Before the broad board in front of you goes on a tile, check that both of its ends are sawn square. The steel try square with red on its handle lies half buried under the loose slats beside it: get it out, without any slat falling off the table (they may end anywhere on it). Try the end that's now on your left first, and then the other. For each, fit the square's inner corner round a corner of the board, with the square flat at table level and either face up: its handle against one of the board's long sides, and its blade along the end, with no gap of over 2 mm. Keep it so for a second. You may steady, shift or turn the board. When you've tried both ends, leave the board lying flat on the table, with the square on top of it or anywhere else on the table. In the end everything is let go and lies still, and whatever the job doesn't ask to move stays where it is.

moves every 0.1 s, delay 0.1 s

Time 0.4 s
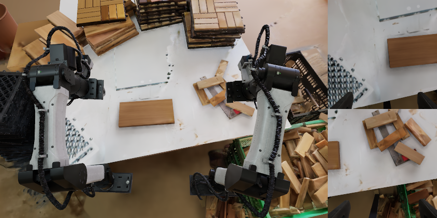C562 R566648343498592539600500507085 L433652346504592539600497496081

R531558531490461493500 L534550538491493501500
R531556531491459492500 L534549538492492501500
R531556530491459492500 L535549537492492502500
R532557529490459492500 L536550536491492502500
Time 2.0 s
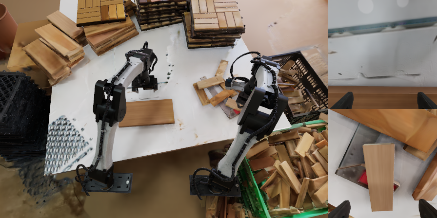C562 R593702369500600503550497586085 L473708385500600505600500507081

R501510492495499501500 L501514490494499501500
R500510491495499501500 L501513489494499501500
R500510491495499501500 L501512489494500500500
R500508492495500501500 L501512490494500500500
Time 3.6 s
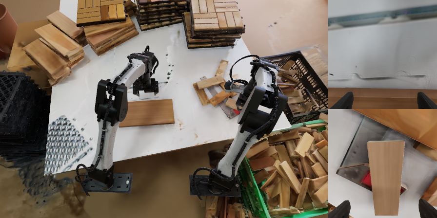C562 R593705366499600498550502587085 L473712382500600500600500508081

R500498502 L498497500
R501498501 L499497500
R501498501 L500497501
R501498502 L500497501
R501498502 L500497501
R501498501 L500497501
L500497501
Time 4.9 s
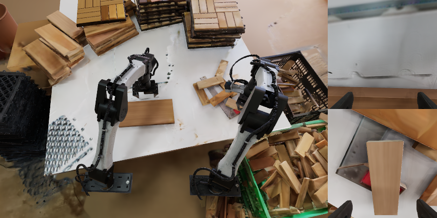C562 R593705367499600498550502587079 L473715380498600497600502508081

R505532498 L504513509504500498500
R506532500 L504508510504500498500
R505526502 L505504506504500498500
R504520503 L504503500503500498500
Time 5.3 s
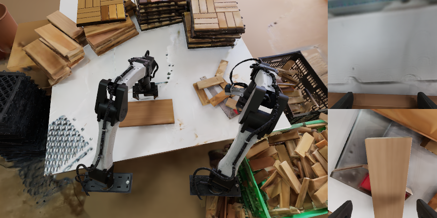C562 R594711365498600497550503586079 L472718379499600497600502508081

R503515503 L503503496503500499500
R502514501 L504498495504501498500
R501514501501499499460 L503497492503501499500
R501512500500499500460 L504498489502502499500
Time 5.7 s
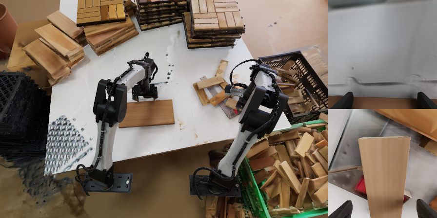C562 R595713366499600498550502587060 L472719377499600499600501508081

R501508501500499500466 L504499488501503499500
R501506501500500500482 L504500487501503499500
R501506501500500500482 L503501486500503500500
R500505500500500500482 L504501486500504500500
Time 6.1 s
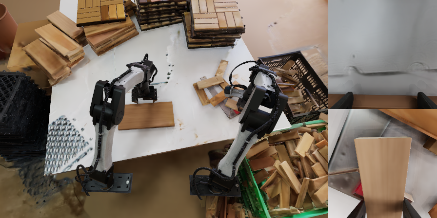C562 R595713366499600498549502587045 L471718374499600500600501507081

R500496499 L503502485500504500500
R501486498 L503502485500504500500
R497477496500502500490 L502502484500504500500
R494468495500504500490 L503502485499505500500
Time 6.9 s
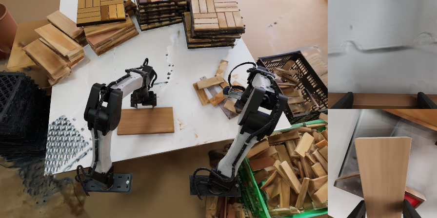C562 R586713358498600494562506578045 L471717366499600501600501504081

R436472482505538497490 L503479504499504500500
R440472486507541496490 L503467504499504500500
R453479491508537496490 L503460498501512498500
R463487495508532497490 L502457490503519497500
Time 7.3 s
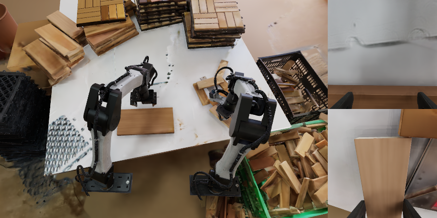C562 R566711350498600492583506556045 L471712367499600500600501502081

R480498501508523498490 L502458482504528496500
R490506505508516499490 L503463478505533496500
R496506509508510499490 L503473473503537497500
R497509510507506499490 L503480473503539497500
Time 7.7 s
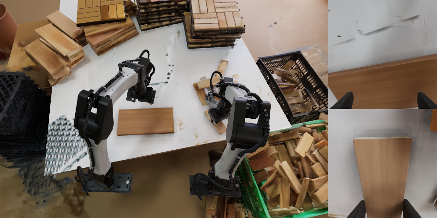C562 R562716347498600493590505543045 L471699362503600506598499480081

R497506509506505499490 L504481475503540496500
R497504508505504499490 L504479476504541495500
R498504508505504499527 L505476477505541495500
R498504508505504500527 L506476476505541495500
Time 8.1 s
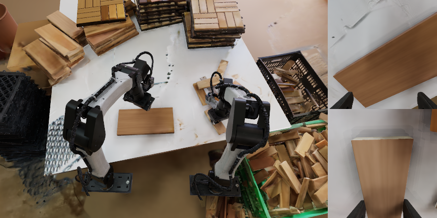C562 R562716347499600494591503541048 L470692354507599508585498448081

R497502508504504500521 L506477476505541495500
R497496506503503500500 L506478475504542495500
R498496505503502500500 L506481476503539495500
R498495503 L506482477503536496500
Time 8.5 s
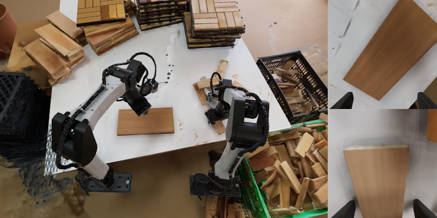C562 R562719349500600497592502539072 L469684348514599510561499421081

R498483501 L506490484502526497500
R497470499 L506496490500517497500
R501460500500505500512 L506500495499511498500
R505451502501511500512 L506502497499507498500
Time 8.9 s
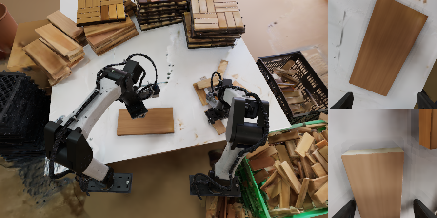C562 R562717350500600498593501537077 L469680343517598509541501409081

R513456504501521500507 L506502498499505498500
R519467502500530501500 L506502499499504498500
R523477499498536501500 L505502499499503498500
R525481499497539502500 L504502500
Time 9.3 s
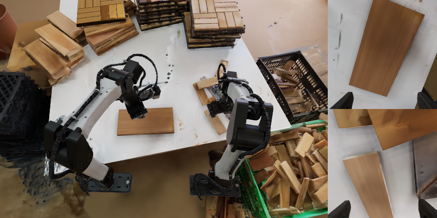C562 R565709353500600502598500519084 L470680343519598508538500408081

R524485501497540502500 L503502500
R523489502496541502500 L502502501
R522491500496541502500 L501502501
R523490501496541502500 L500502502
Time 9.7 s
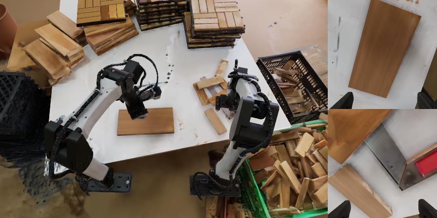C562 R573706356500600502598500479084 L471680343520598507537499407081

R524489501497542502500 L500502502
R524489501497542502500 L500502502
R523489500497542503500 L500502502
R523489500496542503500 L500502502
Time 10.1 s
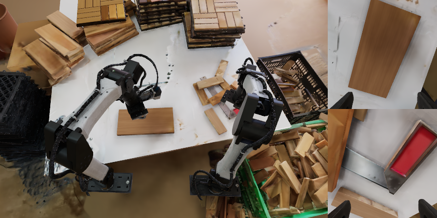C562 R582705360501600503579501438084 L471680343520598507537499407081

R522491500496540503500
R520493500496539503500
R512500496496528503500
R506505494496518503500
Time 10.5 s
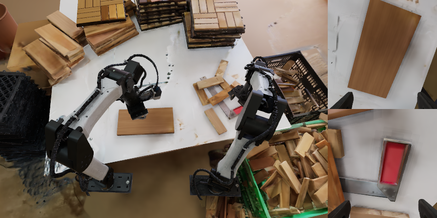C562 R588704362501600503554502416084 L471681343520598507537499407081

R501509493497509502500
R500512493497505502500
R500510494498503502500
R501506496498502502500
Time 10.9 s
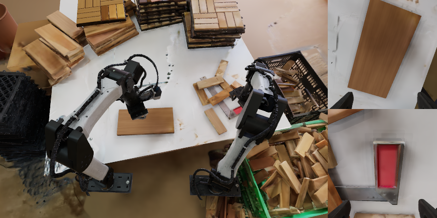C562 R589707361500600501545501411084 L471681343520598507537499407081

R501502497
R502501497
R502500498
R502500498
R501500498
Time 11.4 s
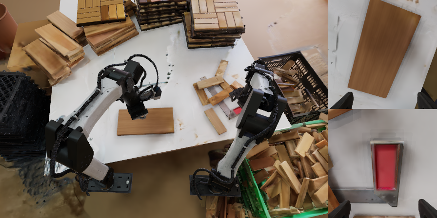C562 R589708361500600500544500410084 L471681343520598507537499407081

R501498498
R500497499
R500497499
R500497499
R499497499
R499498499
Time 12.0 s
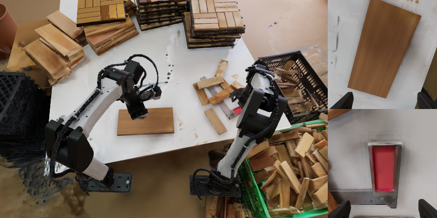C562 R589708361499600500543500410084 L471681343520598506537499407081

R499499498
hold
hold
hold
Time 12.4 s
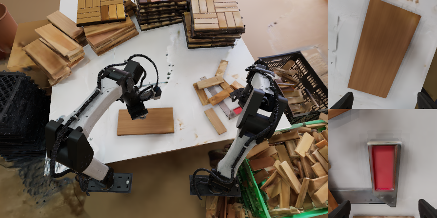C562 R589708361499600499543500410084 L471681343520598506537499407081

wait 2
R500507500
R499515499
R498523499
R498531498
R498533500
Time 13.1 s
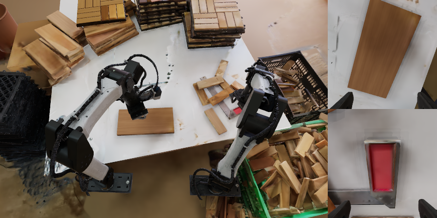C562 R589710359498600498543499410084 L471681343520598506537499407081

R499532502
R500522505503500498500
R501515506504500498500
R501510506503500498500
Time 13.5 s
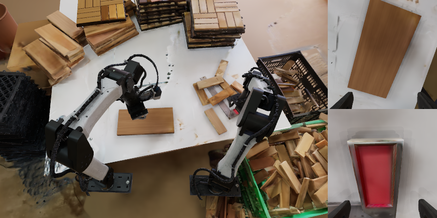C562 R588717358498600497543498410084 L471681343520598506537499407081

R500508504
R499508503502500499460
R500508502502500499460
R500507502501500500460
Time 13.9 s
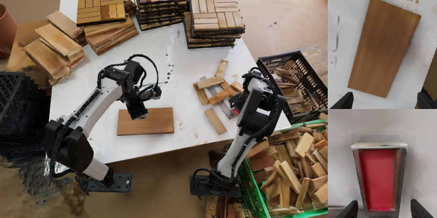C562 R588718359498600499543500410055 L471681343520598506537499407081

R500504501501500500460
R500503501500500500460
R500503500500500500460
R500503499500500500460
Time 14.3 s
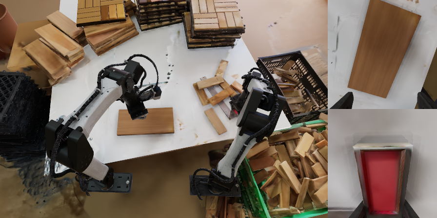C562 R588718359498600499543500410042 L471681343520598506537499407081

R501498496
R502494493
R508494480
R513495466
R520495454
R523495449
R523495449
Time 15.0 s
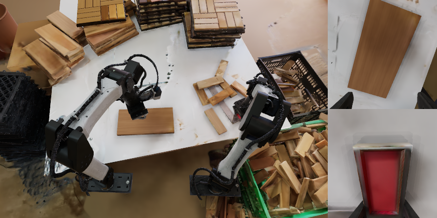C562 R593718349498600501540502408042 L471681343520598506537499407081

R522495451498497499490
R500500500500500500490
R500500500
R498500508
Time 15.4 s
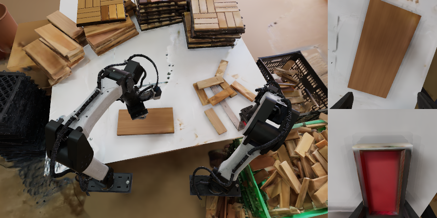C562 R597718343498600501538502408042 L471681343520598506537499407081

R497499506
R498499506
R498499506
R499494503
R501489500499500500490
R506490488
R511490476
R514490465
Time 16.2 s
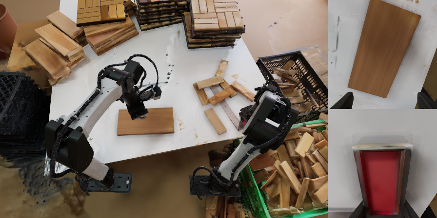C562 R597718343498600500538501408042 L471681343520598507537499407081

R516490456
R516490453499499499490
R516490456
R516490457500497498490
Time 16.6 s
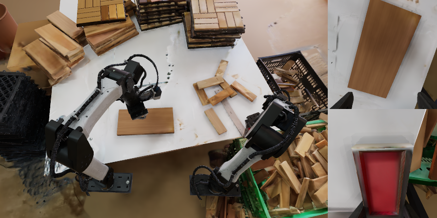C562 R603718330496600500535501406042 L471681343520598507537499407081

R517489458500497498490
R517487457500497497490
R517485457500497497490
R513471462500498496490
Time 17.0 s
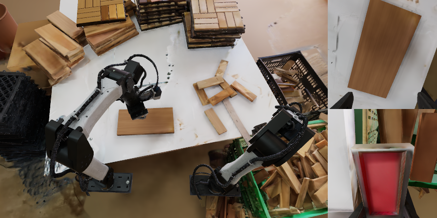C562 R608719318494600500533503406042 L471681343520598507537499407081

R512458468500499495490
R495449482500501495490
R479444493499503497490
R457454505499505498490
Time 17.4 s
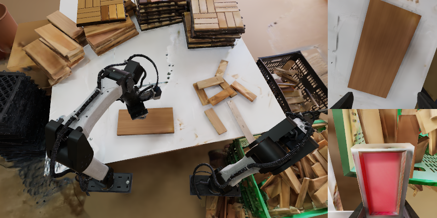C562 R609712311497600502530502405042 L471681343520598507537499407081

R440466514499507499490
R428478517499508499490
R425485514498511501490
R429487514498513500490
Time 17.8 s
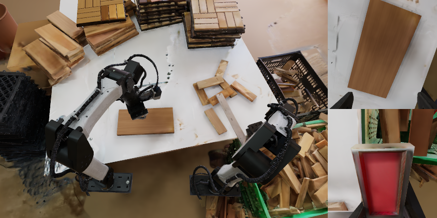C562 R592707318497600501530502405042 L471681343520598507537499407081

R433487515499515499490
R434487516500516498490
R435487515501517498490
R436487515501517498490
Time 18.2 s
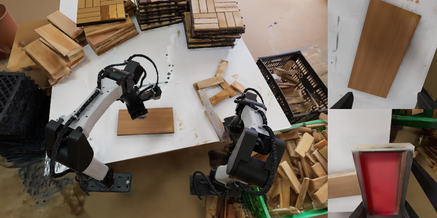C562 R568707325497600499526500403042 L471681343520598507537499407081

R437488516501518498490
R438488518501518498490
R439488523502518498490
R449488525503517498490
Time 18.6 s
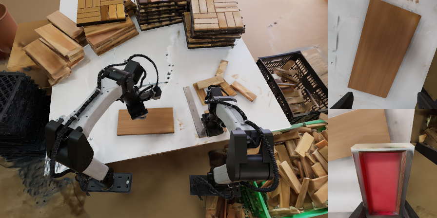C562 R542708330498600496518497402042 L471681343520598507537499407081

R458488524504515499490
R477493518504513499490
R489498514505510499490
R497501510505506500490
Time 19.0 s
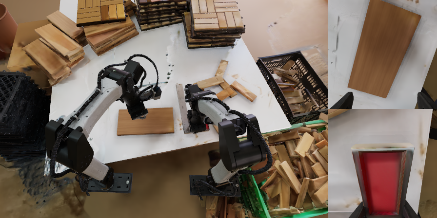C562 R531709334499600495508496400042 L471681343520598507537499407081

R500503508505504500490
R501501505504502499490
R501498503503501499490
R501494503503500499490
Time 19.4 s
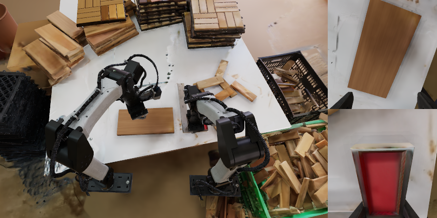C562 R530712335498600497505497400042 L471681343520598507537499407081

R501493503
R502493502
R502493501
R502493501
R502493501
R502493501
R502493501
R501494501
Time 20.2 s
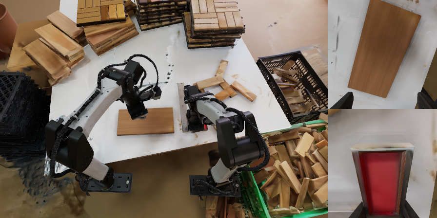C562 R530712336498600499505499400042 L471681343520598507537499407081

R501495500
R501497499
R501499499
hold
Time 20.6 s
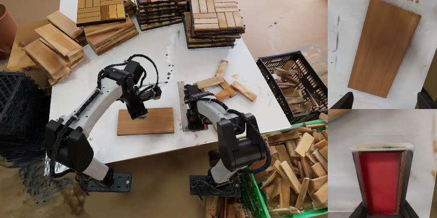C562 R531710336499600501505501400042 L471681343520598507537499407081

hold
hold
hold
hold
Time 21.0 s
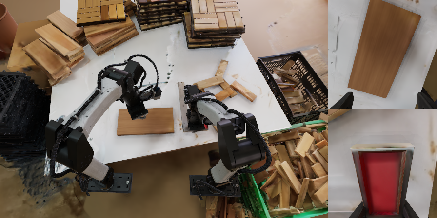C562 R531710336499600500505500400042 L471681343520598507537499407081

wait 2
R500505501
R499510501
R500516501
R500522501
R500527501
R500529500
R500525501
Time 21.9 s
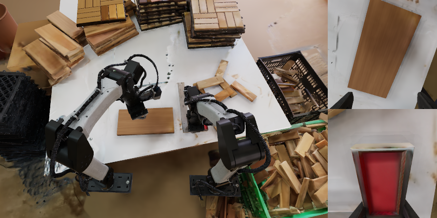C562 R531713336499600500505500400042 L471681343519598507537499407081

R499520501
R499515501
R500515500
R500515499499501500521
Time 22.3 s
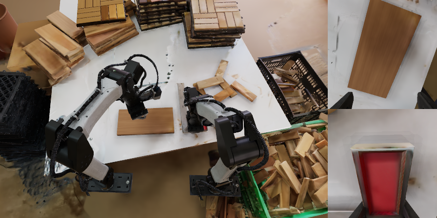C562 R531715336499600501505501400042 L471681343519598507537499407081

R500515498499501500521
R500512498498500500519
R501509497
R501505497
